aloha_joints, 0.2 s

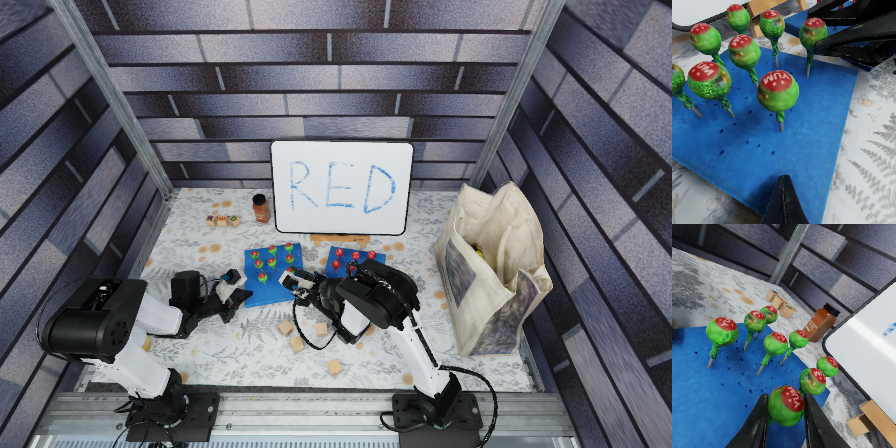R joints 47 127 40 82 0 -31, 338 55 71, 68 72 -10, 66 -55 51, 27. L joints -3 94 15 38 41 32, 292 181 30, 54 -68 -50, -80 -60 -4, 0. Camera -142 -76 873, 64 0 -77, 0 -100 0
[-0.046, 1.642, 0.264, 0.669, 0.718, 0.565, 0.00, 0.818, 2.223, 0.696, 1.437, 0.005, -0.535, 0.29]

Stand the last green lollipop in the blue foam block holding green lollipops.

[-0.047, 1.651, 0.257, 0.625, 0.707, 0.563, 0.00, 0.817, 2.232, 0.697, 1.435, 0.005, -0.529, 0.44]
